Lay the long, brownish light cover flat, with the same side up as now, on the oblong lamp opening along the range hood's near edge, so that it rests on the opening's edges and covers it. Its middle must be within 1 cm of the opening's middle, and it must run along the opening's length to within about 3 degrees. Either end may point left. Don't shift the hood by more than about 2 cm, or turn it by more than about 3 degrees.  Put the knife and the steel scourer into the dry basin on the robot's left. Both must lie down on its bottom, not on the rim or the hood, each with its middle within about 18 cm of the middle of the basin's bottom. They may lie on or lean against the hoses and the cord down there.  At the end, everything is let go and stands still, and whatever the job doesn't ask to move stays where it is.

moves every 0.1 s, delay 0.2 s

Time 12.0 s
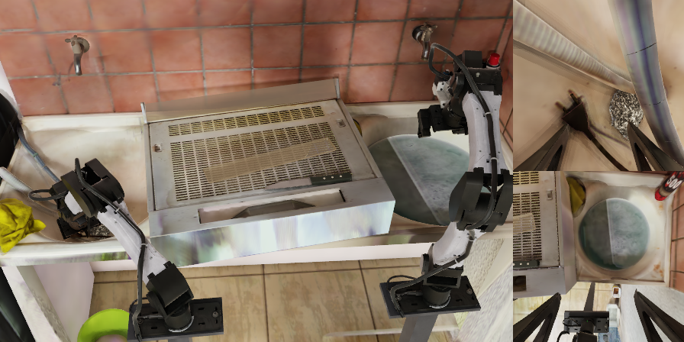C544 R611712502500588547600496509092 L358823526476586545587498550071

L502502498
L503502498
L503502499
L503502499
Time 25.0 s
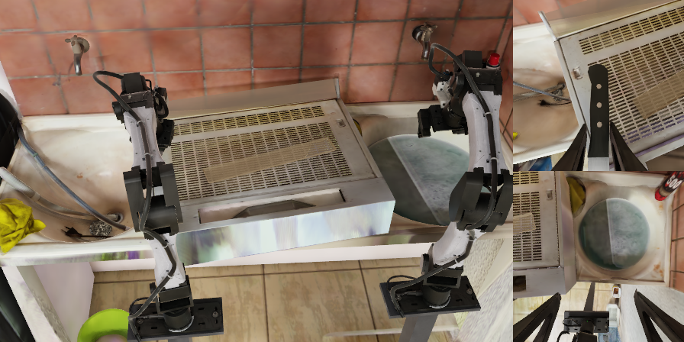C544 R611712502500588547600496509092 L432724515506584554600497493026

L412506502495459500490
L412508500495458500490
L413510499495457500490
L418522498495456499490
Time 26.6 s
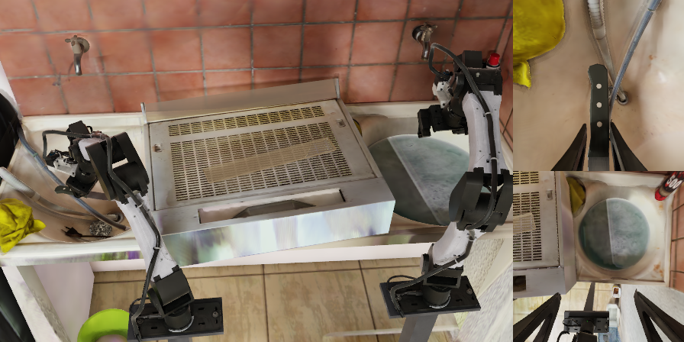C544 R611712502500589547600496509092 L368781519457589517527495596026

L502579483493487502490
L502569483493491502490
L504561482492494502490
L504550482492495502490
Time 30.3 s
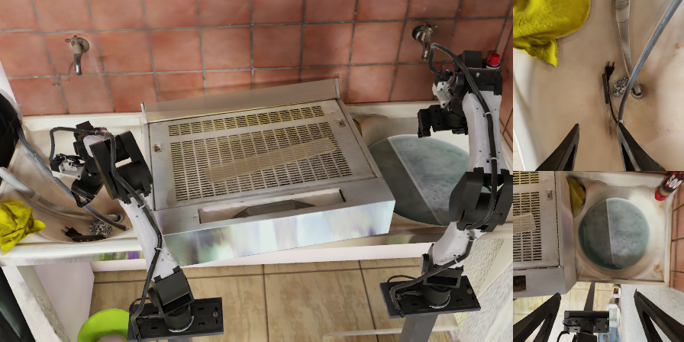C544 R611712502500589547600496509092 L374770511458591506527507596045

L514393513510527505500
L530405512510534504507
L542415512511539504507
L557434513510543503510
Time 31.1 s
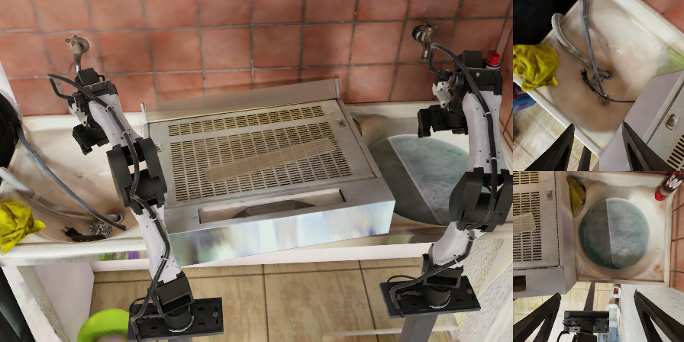C544 R611712502500589547600496509092 L394730517469589535576501565058

L574486509507545501506
L576484508509545501508
L577484507509545500505
L578485506509545499506
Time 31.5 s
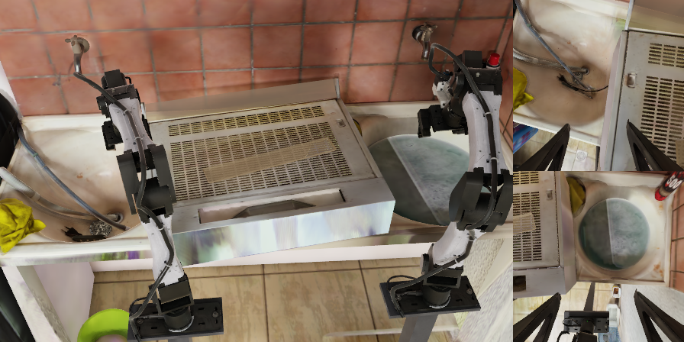C544 R611712502500589547600496509092 L420731520491589545598499522071

L579486506509545499500
L581487506509544498500
L582487505510544497500
L582489505510544497500
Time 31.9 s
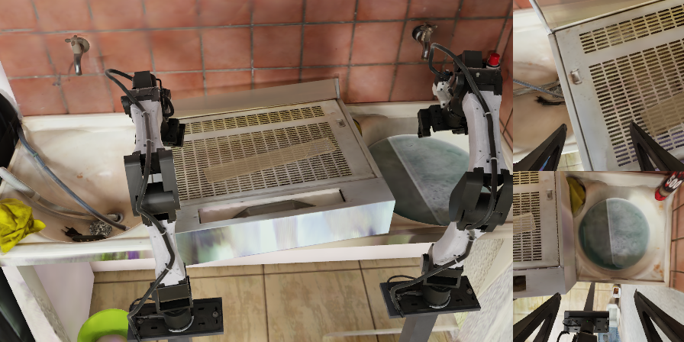C544 R611712502500589547600496509092 L443732522510588546599497484077

L582493505509544496500
L583498506507544496500
L583497508507544495500
L582491509508543494500
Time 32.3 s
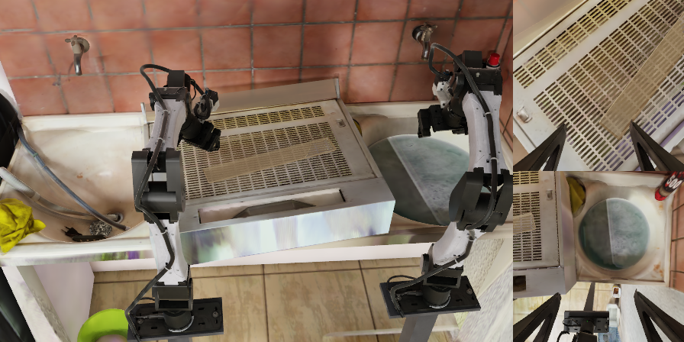C544 R611712502500589547600496509092 L473734523534586537579495439077

L581488508509542493500
L567486507509535493500
L554486505508529493500
L532483504507518494500
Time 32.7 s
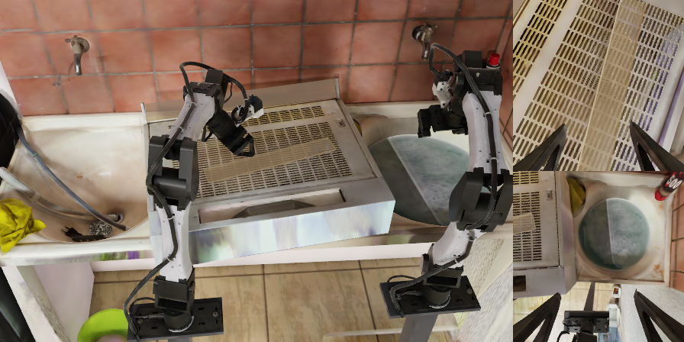C544 R611712502500589547600496509092 L499738524548585520548494413077

L518481504507511494500
L509480503507507494500
L507481503506505494500
L507481503505504494500
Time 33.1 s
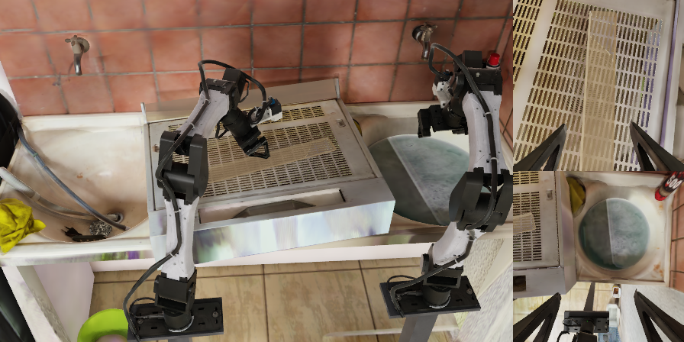C544 R611712502500589547600496509092 L505738524551585516538494408077

L507482503505504494500
L505485503504503495500
L503490501503502497500
L501493501
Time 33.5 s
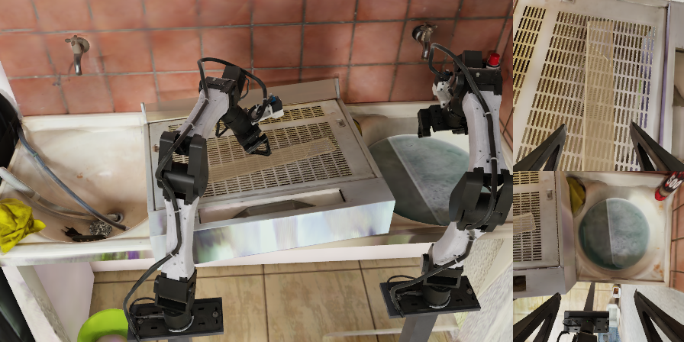C544 R611712502500589547600496509092 L507736524554583516535496406077

L500495501
L499496501
L499496501
L499497501
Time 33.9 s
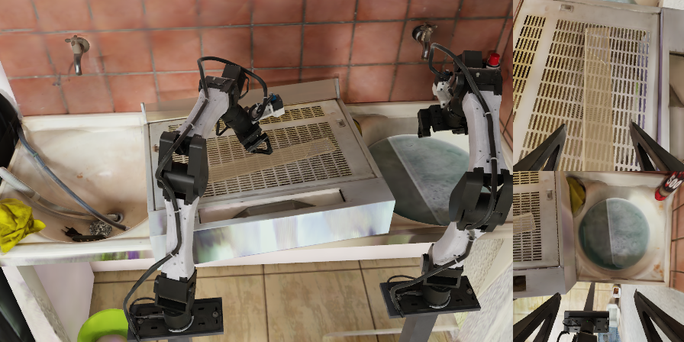C544 R611712502500589547600496509092 L508734524556581516533496406077

L500497500
L500497500
L499498500
L499498500
L499498500
L499498499
L499498499
L499498499
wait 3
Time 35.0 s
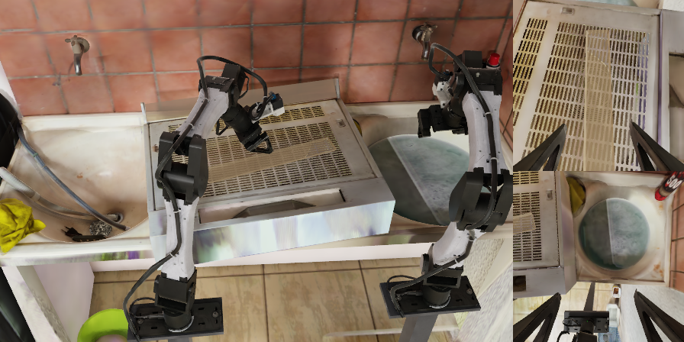C544 R611712502500589547600496509092 L508733524556581517533497406077

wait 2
L505516503500499499500
L511530506
L511541500496499499500
L510545495493498500500
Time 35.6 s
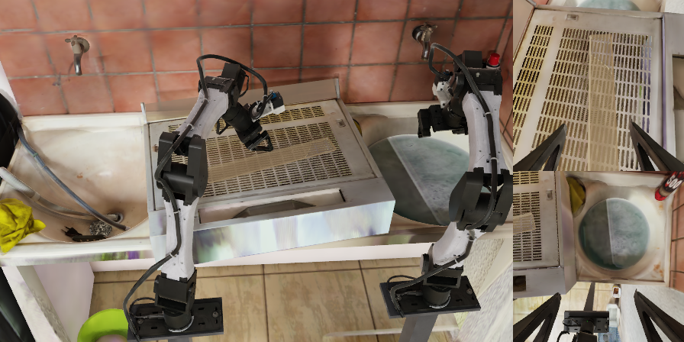C544 R611712502500589547600496509092 L508733526558579521533501406077

L508541494494499500500
L506538494494499500500
L504528493494499501500
L503520493494499501500
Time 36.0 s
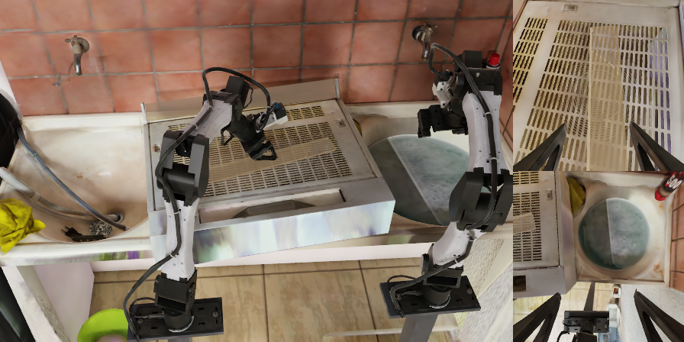C544 R611712502500589547600496509092 L511744528559578522534502406077

L503516494494499501500
L502515494495499501500
L502515495495499501500
L501515494495500501500
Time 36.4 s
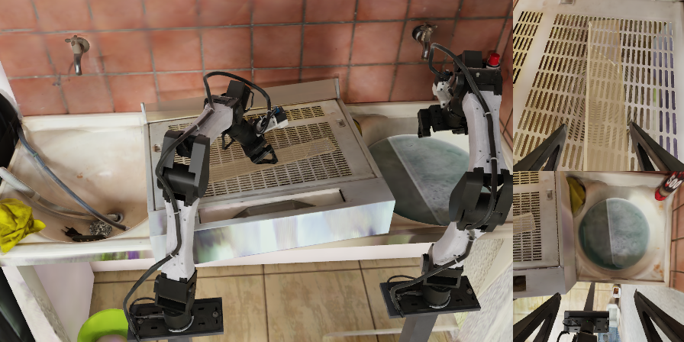C544 R611712502500589547600496509092 L511745527559578522534501406077

L501513496496500501500
L501511497496500501500
L500509498497500501500
L500508499
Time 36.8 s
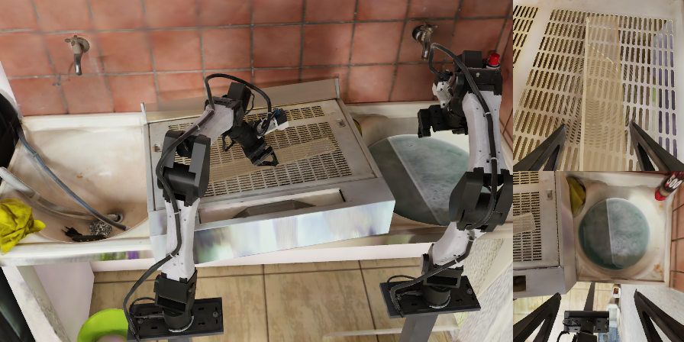C544 R611712502500589547600496509092 L512747526558579520534499406077

L499508499
L499507499
L499504499
hold
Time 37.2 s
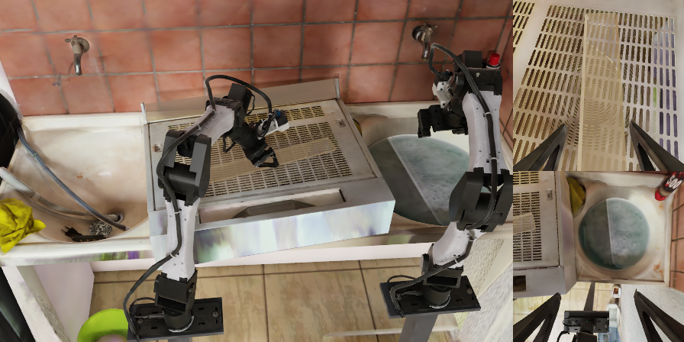C544 R611712502500589547600496509092 L512748526558579519534498406077

hold
hold
L500500500500500500492
L500500500500500500492
L500500500500500500484
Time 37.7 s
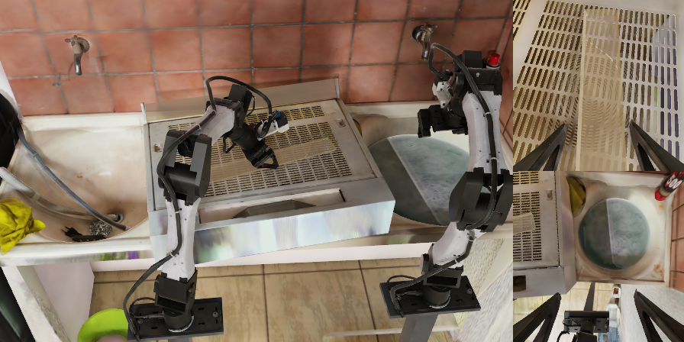C544 R611712502500589547600496509092 L512749526558579519534497406075

L500500500500500500484
L500500501500500500484
L500500500500500500484
L500500501500500500484
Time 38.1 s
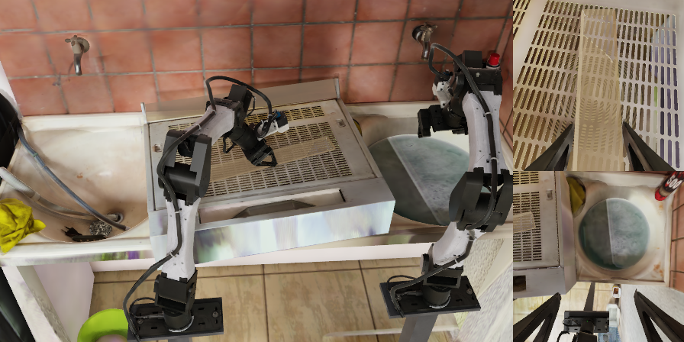C544 R611712502500589547600496509092 L512749526558579519534497406058

L500500500500500500492
L500500500500500500492
L500491500500500500492
L500482500
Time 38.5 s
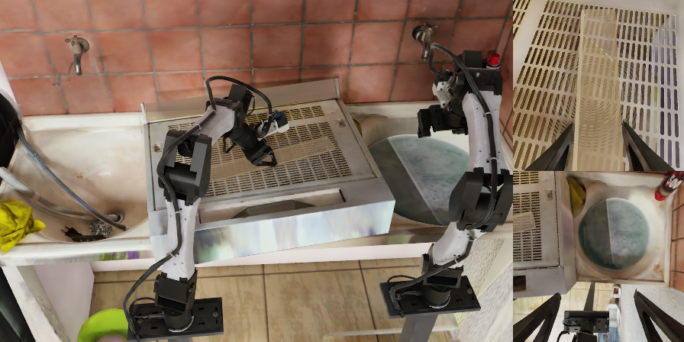C544 R611712502500589547600496509092 L512749526558579519534497406057

L501471497
L502464496503500499490
L503463495505500498490
L504461494507500498490
